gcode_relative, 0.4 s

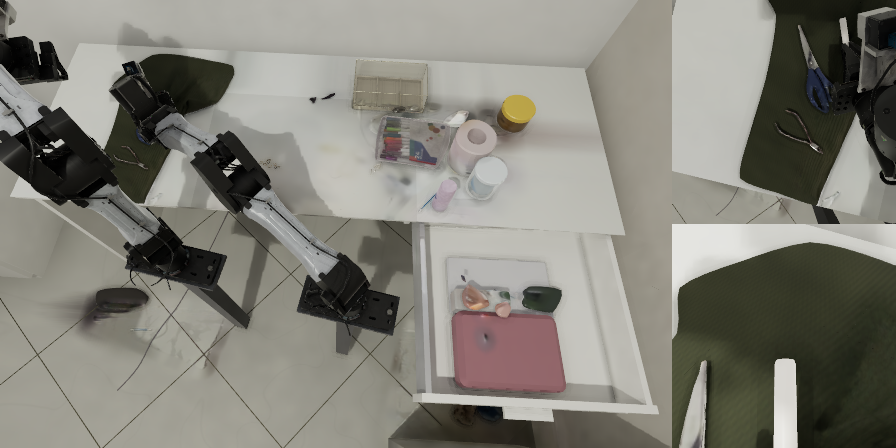R 381 407 58, 68 52 -52, 61 -79 1, 7. L 195 439 319, 40 18 -90, 41 -91 0, 95. Camera -199 -221 877, 40 10 -91, 24 -97 0

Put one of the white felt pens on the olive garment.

T1 G91 G1 X0.5 Y0.4 Z0.6 A0.0 B0.0 C0.0 S0.0
